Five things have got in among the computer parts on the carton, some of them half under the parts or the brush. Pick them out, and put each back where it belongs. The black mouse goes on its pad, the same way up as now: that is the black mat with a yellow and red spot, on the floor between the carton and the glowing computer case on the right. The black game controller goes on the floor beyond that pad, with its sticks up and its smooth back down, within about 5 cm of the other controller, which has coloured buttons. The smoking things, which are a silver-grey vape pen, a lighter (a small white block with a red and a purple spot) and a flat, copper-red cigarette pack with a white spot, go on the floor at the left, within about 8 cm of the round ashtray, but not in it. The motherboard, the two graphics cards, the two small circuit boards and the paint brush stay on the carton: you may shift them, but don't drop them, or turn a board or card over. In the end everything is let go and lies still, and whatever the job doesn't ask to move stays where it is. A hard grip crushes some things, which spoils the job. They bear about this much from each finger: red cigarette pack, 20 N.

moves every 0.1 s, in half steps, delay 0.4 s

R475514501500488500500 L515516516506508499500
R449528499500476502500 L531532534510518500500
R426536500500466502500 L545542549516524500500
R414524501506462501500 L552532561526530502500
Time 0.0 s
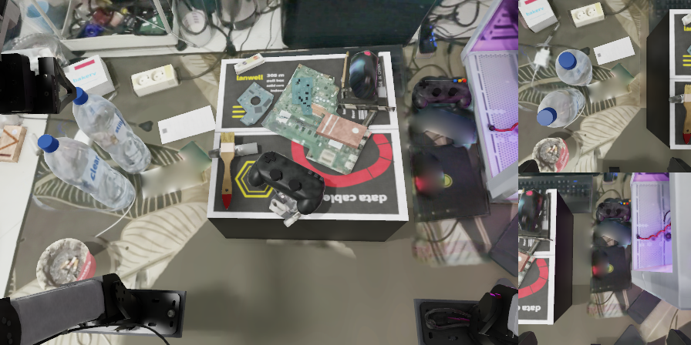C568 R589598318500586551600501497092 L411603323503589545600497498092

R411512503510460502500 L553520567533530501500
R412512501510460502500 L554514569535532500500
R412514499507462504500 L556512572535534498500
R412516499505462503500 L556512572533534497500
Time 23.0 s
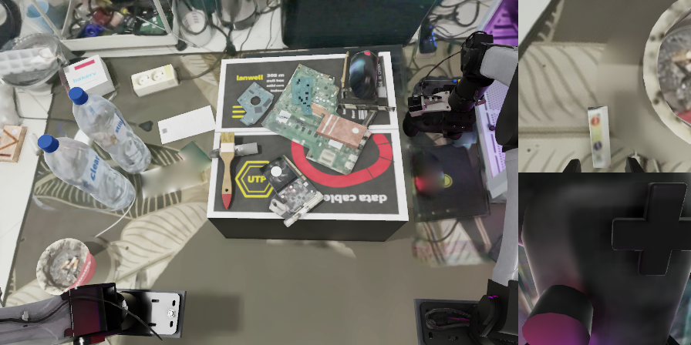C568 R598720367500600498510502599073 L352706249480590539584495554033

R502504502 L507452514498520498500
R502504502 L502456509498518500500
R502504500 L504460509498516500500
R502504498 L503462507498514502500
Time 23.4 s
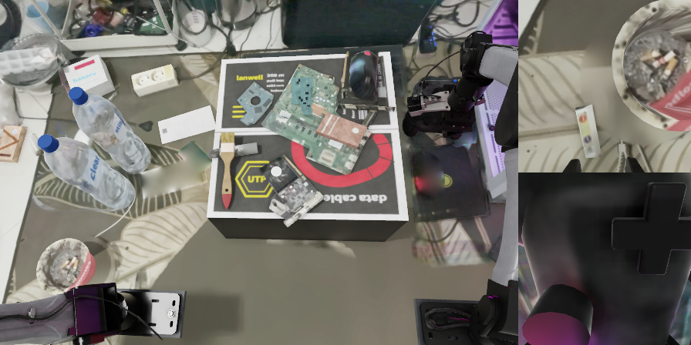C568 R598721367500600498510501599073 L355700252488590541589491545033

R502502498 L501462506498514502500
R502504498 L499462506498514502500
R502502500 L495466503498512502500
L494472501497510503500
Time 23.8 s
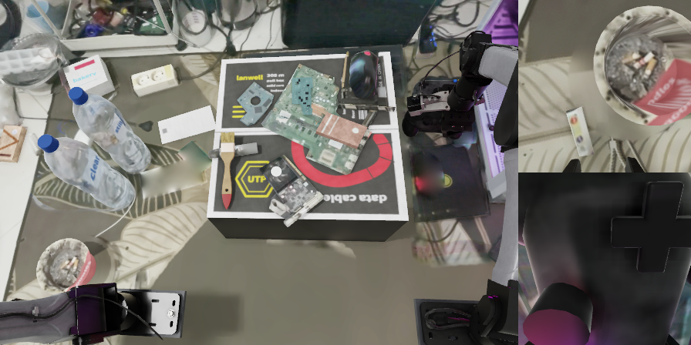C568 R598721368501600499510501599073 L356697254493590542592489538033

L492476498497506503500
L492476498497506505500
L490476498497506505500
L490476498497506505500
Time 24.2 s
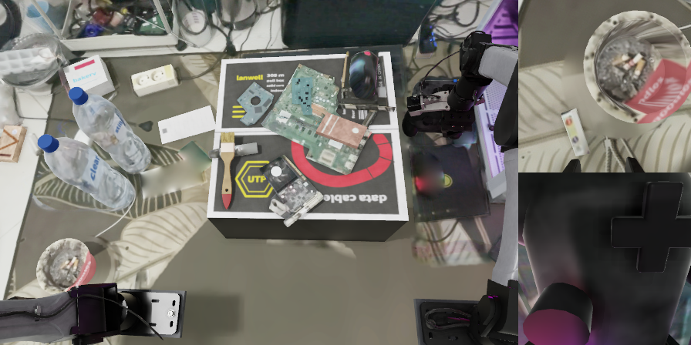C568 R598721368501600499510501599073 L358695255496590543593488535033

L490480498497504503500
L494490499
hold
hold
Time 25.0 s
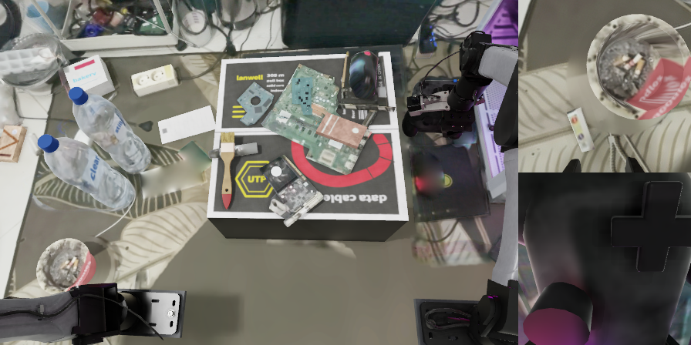C568 R598721368501600499510501599073 L357691254496591542594490532033

R500502498500498502514 L523490517500512498500
R500502498500498502512 L546480533503526497500
R500498498500500502507 L548480533503526497500
R499484504 L563474539504530493500
R500476508502500500500 L574470545505532487500
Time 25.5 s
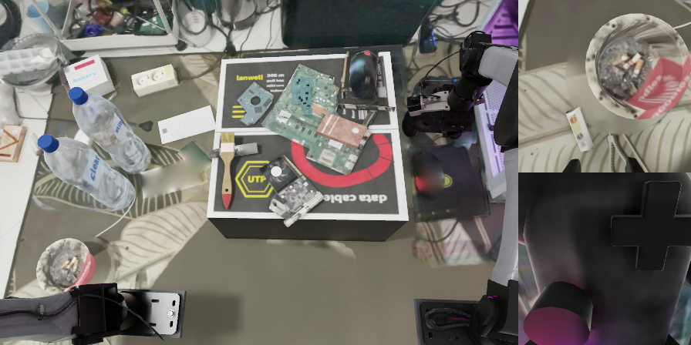C568 R598721368501600499510501599075 L357691255496591542594490532033

R500474510 L574470547505532487500
R500446510 L581458553507538485500
R500418510 L589450559508542483500
R501386506 L602444568509548479500
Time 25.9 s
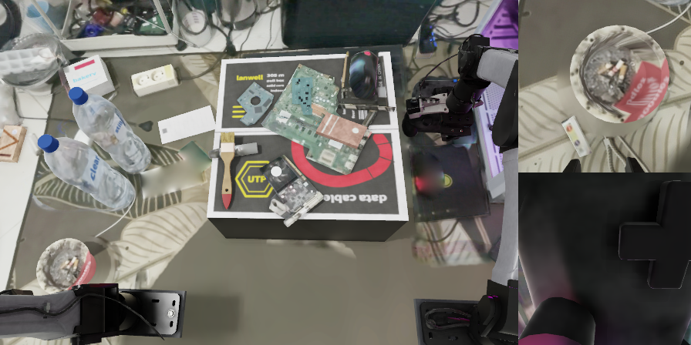C568 R598723367501600498509501600084 L360687260500591542598492518033

R501352504 L603438570509550479500
R502360509 L580458546506532481500
R502358502 L569462540508528483500
R499370487 L563462541507526485500
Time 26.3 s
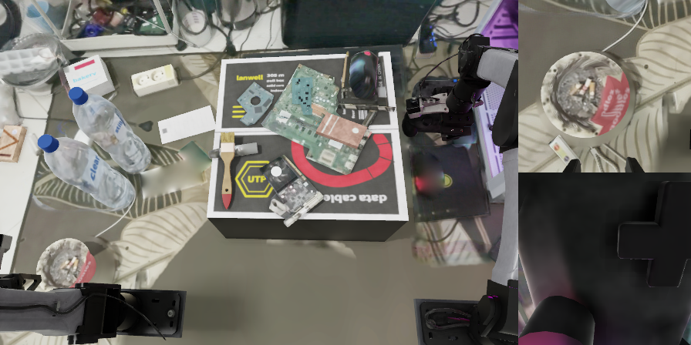C568 R598722367501600498509502600084 L368679268511590541599490496033

R497376475 L563458547509528488500
R497366475 L566454552511530488500
R497356477 L570454552511530486500
R497356477 L569456550509528486500
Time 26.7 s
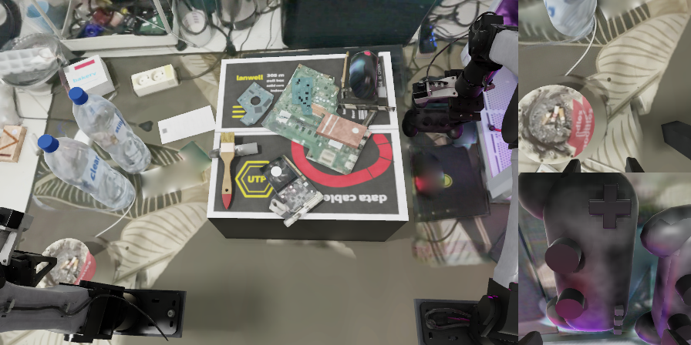C568 R598708370501600502509498600084 L380673276525589538595484475033

R496384481 L573456551509528486500
R497410485 L575456551509528486500
R499432487 L573458549508526483500
R499440487 L573458549508524483508
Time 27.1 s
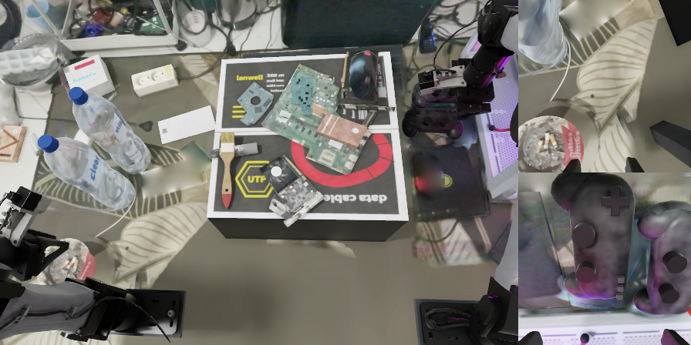C568 R598696369501600500509500600084 L388667284534588533588483456033

R500438492 L575460549506522483508
R499440494 L575460549506520483504
R501442496 L575460549505520485505
R502452500 L577462550505520485505
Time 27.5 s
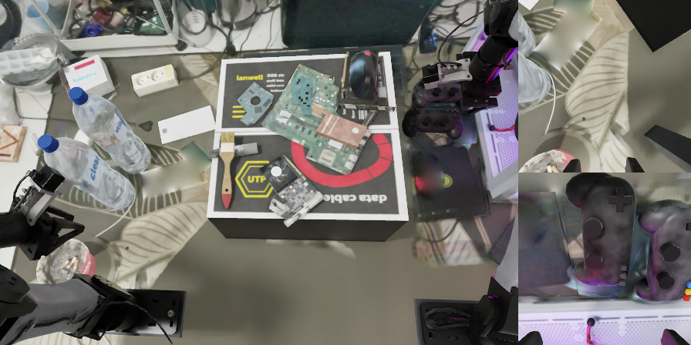C568 R598691368500600499509501600084 L399662292542587528576484437035

R502472502 L577462550505520485500
R500494498 L577464550503520484506
R499508496 L577464550503520484505
R499512496 L577468550502520484500
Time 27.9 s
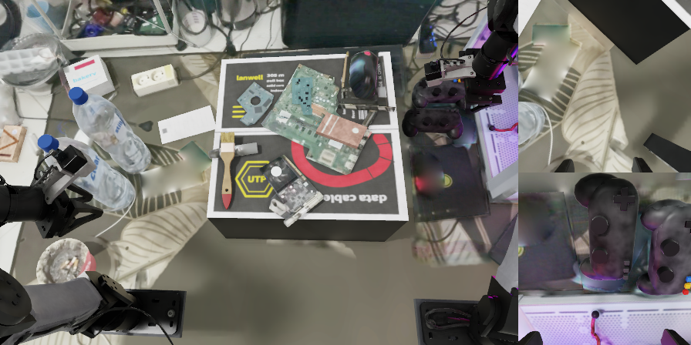C568 R598686367500600499509501600084 L409657299548585521562484423044

R501512496 L579474548500520484505
R501512496 L581478549498520483505
R501510496 L579480548499520485500
R499510496 L579480550501520486506
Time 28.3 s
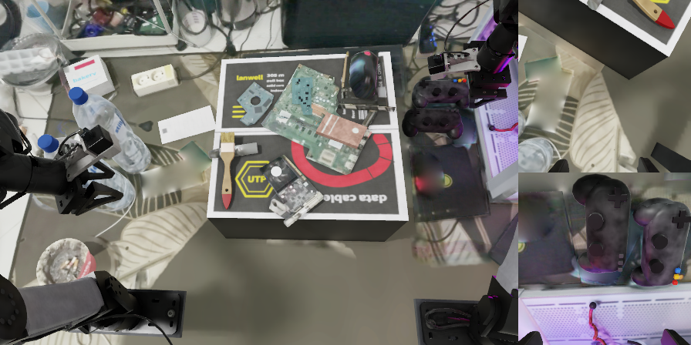C568 R598682367501600500509500600084 L421651307552584516546488412050

R498510498 L578482554501520486505
R500510498 L580484557501520486500
R501510496 L582488557503520488505
R499510496 L582488555503520488505
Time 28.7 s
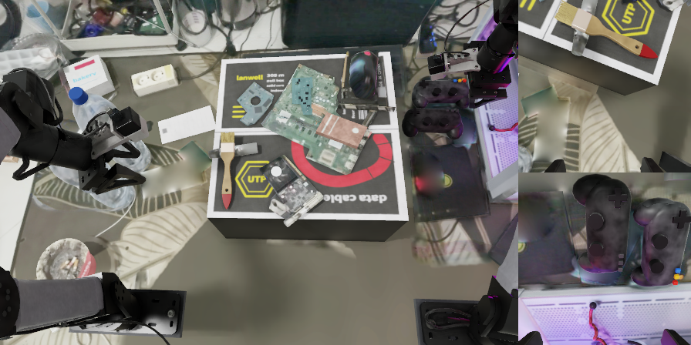C568 R598682367501600500509500600084 L433648314556583507530488405056

R498510498 L582490557505520489500
R500508500 L583492559505520489500
R502506502 L586496558505522489500
R502504502 L586498556503522488500
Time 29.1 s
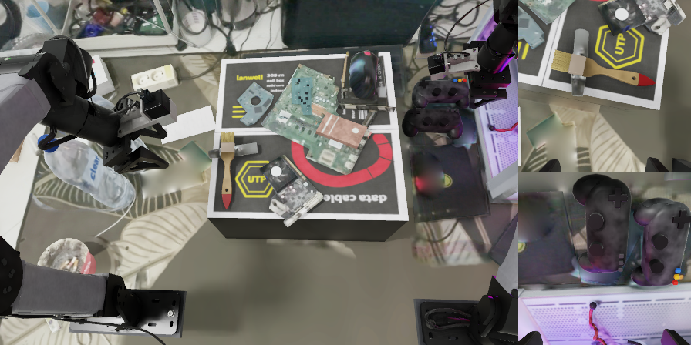C568 R598682367501600500509500600084 L446645320558582499513490401063

R502504502 L587500552503522488500
R502504502 L586504548502524490500
R502504502 L587506542502524490500
R500504502 L588510538500526492500
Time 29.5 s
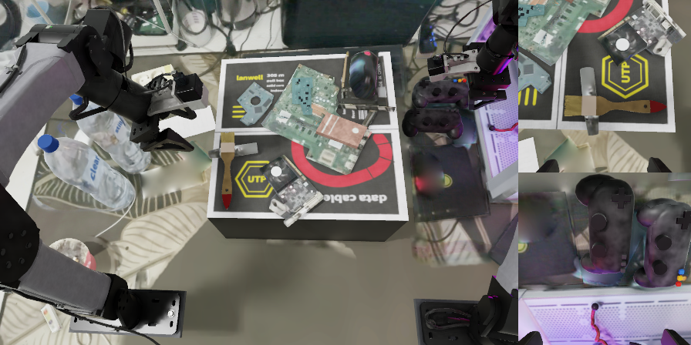C568 R598683367500600499509501600084 L458642328558581494498494400064

R500504502 L587516534500526492500
R500504502 L585518533497528493500
R500504502 L584526527497528493500
R500504502 L585530525497528495500
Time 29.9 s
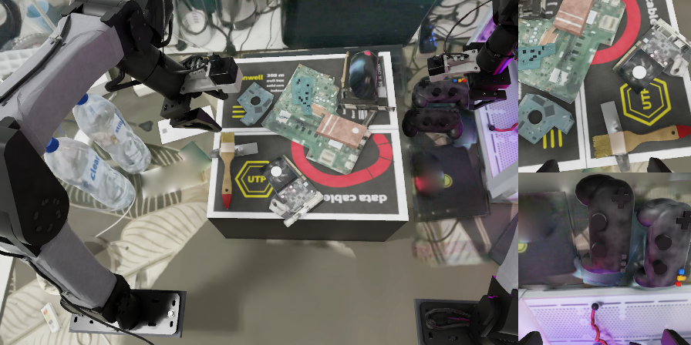C568 R598683367500600499509501600084 L472641336558581490484500401064

R500504502 L582536518497528495500
R500504502 L582544516495520497500
R500504502 L579552511493514496500
L574556510490508498500
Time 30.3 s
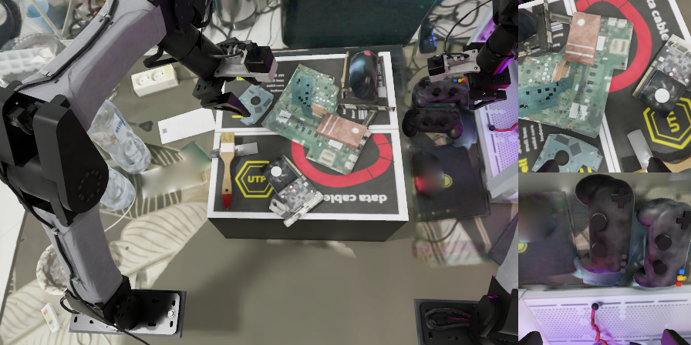C568 R598683367500600499509501600084 L485641342557581485469504405064

L554548508490502498500
L544550506490498500500
L536550504488494499500
L537550508490494498500
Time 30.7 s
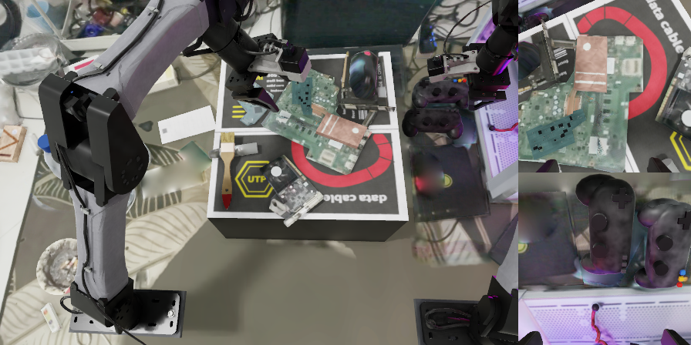C568 R598683367500600499509501600084 L499644345556581481457508410064

L537552510492494498500
L534550514495494497500
L531546517497494497500
L529546517497494497500
